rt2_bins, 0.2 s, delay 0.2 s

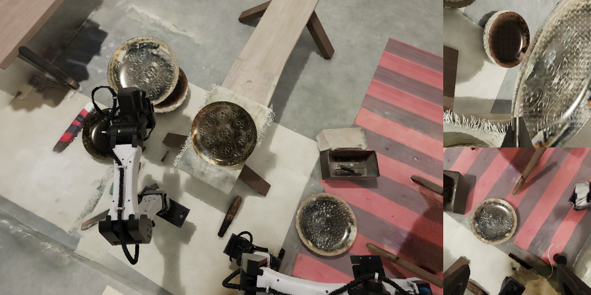R 116 -456 472, 28 -40 -87, -83 -56 -1, 94. L 282 368 411, 58 36 -73, 62 38 68, 3. Camera 67 -32 1218, 24 13 -96, 47 -88 0

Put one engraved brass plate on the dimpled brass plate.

0 128 128 128 128 128 128 0 119 110 140 128 127 117 255
